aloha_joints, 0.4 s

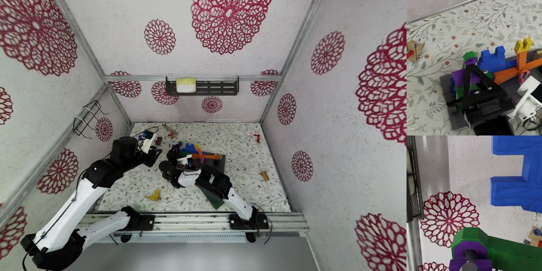R joints 64 131 83 49 75 91, 371 93 181, 98 -17 2, 2 1 -100, 26. L joints -30 56 73 -50 -1 -2, 254 156 329, 72 -40 -57, -49 -87 0, 27. Camera -118 -61 887, 64 -1 -77, -1 -100 0
[-0.528, 0.974, 1.270, -0.872, -0.024, -0.029, 0.32, 1.119, 2.294, 1.444, 0.853, 1.305, 1.587, 0.31]

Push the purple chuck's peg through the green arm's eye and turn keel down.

[-0.528, 0.974, 1.270, -0.872, -0.024, -0.029, 0.31, 1.098, 2.268, 1.469, 0.668, 1.288, 1.699, 0.00]
